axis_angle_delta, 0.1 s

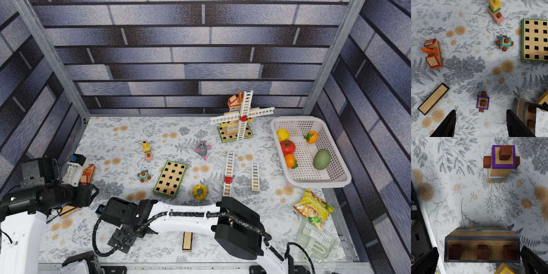R 131 209 82, 17 47 -87, 94 -34 0, 92. L 218 322 198, 55 -11 -83, -19 -98 1, 57. Camera -120 -59 874, 64 0 -77, 0 -100 0

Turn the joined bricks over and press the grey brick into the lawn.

right position: 0.0 0.0 0.0; rotation: 0.30 -0.13 -0.94 0.4; gripper: 9.3
left position: 0.0 0.0 0.0
